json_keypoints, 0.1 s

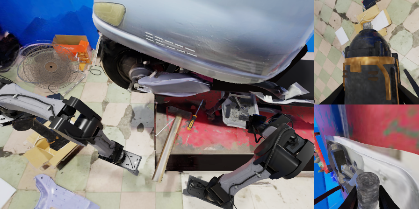R 439 -372 28, 71 13 -69, -68 -11 -72, 32. L -22 608 252, -6 46 -89, 76 -55 -34, 65. Camera -83 -2 812, 48 17 -86, 34 -94 0
{"right": {"points": [353.6, -387.7, 111.1, 456.5, -368.9, 46.9, 421.3, -374.7, 9.5]}, "left": {"points": [-14.9, 553.1, 358.7, 10.0, 584.4, 237.8, -55.0, 631.1, 266.4]}}

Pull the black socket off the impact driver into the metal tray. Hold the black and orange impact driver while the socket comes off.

{"right": {"points": [353.6, -387.7, 111.2, 445.9, -370.8, 35.7, 432.2, -373.0, 21.2]}, "left": {"points": [-17.0, 570.0, 366.7, -1.4, 626.2, 259.5, -36.0, 648.5, 275.3]}}
